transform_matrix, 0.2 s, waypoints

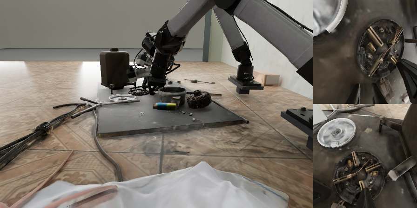R 432 -249 24, 57 53 -63, 62 -78 -8, 0. L 393 -184 18, 26 -41 -87, 17 -87 46, 20. Camera 316 645 218, 7 -95 -30, -100 -7 0
right matrix: 0.535 0.621 0.572 0.432 0.343 -0.779 0.525 -0.249 0.772 -0.085 -0.630 0.024; gripper: 0.000
left matrix: 0.949 0.170 0.264 0.393 0.270 -0.872 -0.409 -0.184 0.161 0.460 -0.873 0.018; gripper: 0.020

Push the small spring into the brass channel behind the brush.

right matrix: 0.558 0.612 0.560 0.429 0.340 -0.785 0.519 -0.249 0.757 -0.099 -0.646 0.019
left matrix: 0.948 0.163 0.275 0.391 0.270 -0.869 -0.416 -0.182 0.171 0.468 -0.867 0.047; gripper: 0.021
